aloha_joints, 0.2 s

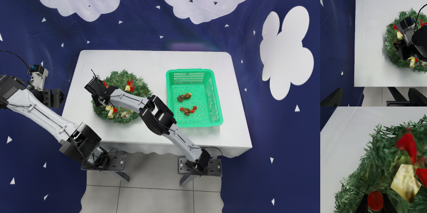R joints 61 140 118 -33 11 29, 327 288 64, 45 40 -80, 50 -85 -15, 20. L joints 61 77 95 -92 29 57, 186 397 307, 55 -1 -83, -1 -100 1, 92. Camera -171 -43 953, 46 2 -89, 4 -100 1
[1.066, 1.335, 1.662, -1.598, 0.511, 0.988, 1.00, 1.067, 2.445, 2.065, -0.569, 0.200, 0.511, 0.22]

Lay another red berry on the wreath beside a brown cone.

[1.066, 1.335, 1.662, -1.598, 0.511, 0.988, 1.00, 1.066, 2.436, 2.061, -0.572, 0.197, 0.512, 0.00]
